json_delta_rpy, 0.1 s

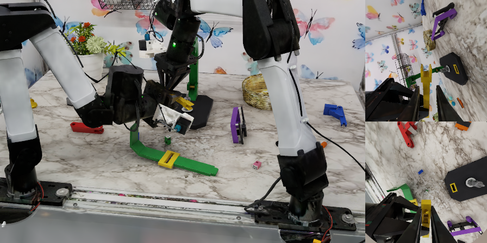R 284 28 157, 0 30 -95, 88 -46 -14, 16. L 258 0 138, 81 -56 -18, 0 31 -95, 27. Camera -722 -154 617, 87 12 -48, 14 -99 0

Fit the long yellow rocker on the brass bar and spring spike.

{"right": {"grip": 0.00}, "left": {"position": {"x": 0.4, "y": -0.1, "z": 0.0}}}
